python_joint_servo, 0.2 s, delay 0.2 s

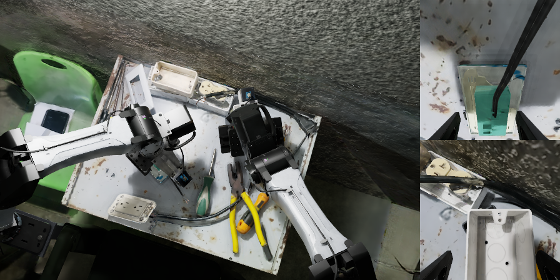R joints 43 118 88 -27 9 13, 395 -66 77, 49 25 -83, 46 -89 1, 95. L joints -46 119 89 -60 0 71, 272 121 34, 0 0 -100, -89 45 0, 66. Camera 108 -72 1121, 21 7 -97, 32 -95 0
right.servo_j([0.753, 2.064, 1.540, -0.480, 0.159, 0.224])
right.gripper.move(0.095)
left.servo_j([-0.796, 2.074, 1.549, -1.043, 0.002, 1.238])
left.gripper.move(0.066)

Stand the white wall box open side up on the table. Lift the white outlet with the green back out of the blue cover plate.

right.servo_j([0.749, 2.066, 1.533, -0.469, 0.162, 0.218])
left.servo_j([-0.792, 2.089, 1.525, -1.031, 0.002, 1.237])
left.gripper.move(0.064)
